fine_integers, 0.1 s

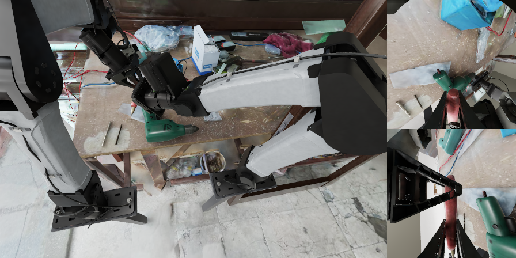R 272 84 126, 57 59 -57, -15 -61 -78, 18. L 330 73 121, -14 -50 -85, -19 -83 52, 20. Camera -95 15 525, 50 -18 -85, -19 -98 9
27190,8358,12579,-21917,4987,-6078,1803,32978,7254,12063,25784,-2986,-1166,2027

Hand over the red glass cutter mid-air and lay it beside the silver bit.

27239,8120,12264,-22021,5220,-6043,0,32993,7253,12373,25790,-3005,-1059,0
